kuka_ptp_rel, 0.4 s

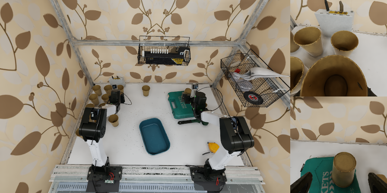R joints 8 100 52 30 5 1, 501 -257 157, 95 3 -31, 3 -100 0, 93. L joints -6 110 62 15 -14 -9, 521 294 91, 83 16 -53, 19 -98 0, 66. Camera -118 63 883, 63 1 -78, 1 -100 0

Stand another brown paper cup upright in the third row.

R: PTP_REL {A1 -0.10, A2 0.00, A3 -0.02, A4 0.35, A5 -0.07, A6 0.03}
R: GRIP(94.0)
L: PTP_REL {A1 -0.04, A2 0.07, A3 -0.01, A4 0.18, A5 -0.16, A6 0.01}
L: GRIP(54.9)
